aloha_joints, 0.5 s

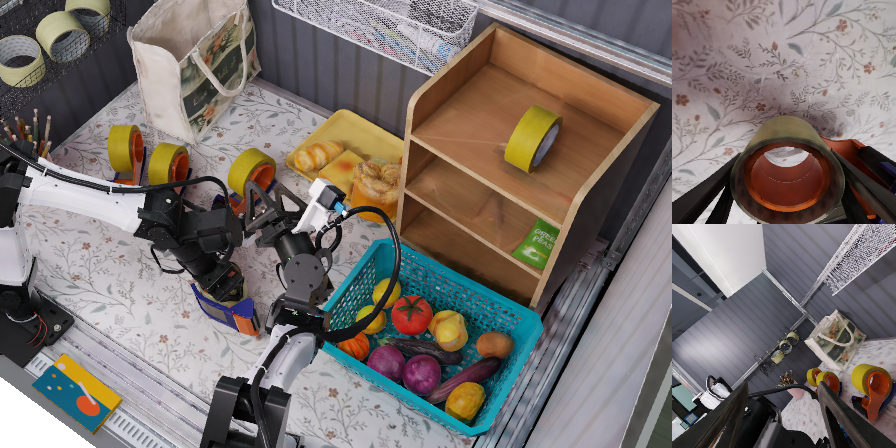R joints 17 68 32 59 -41 63, 293 -97 340, 47 83 31, 69 -14 -71, 71. L joints -56 103 75 -45 -4 -42, 230 -13 68, 23 -18 -96, -24 -96 13, 85. Camera -249 -593 1248, 49 33 -81, 55 -83 -1
[-0.984, 1.804, 1.300, -0.786, -0.069, -0.740, 0.95, 0.302, 1.187, 0.560, 1.022, -0.712, 1.094, 0.79]

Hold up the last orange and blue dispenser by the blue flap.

[-0.753, 1.486, 0.932, -0.522, 0.212, -0.671, 0.91, 0.602, 1.005, 0.360, 1.189, -0.386, 0.901, 0.80]
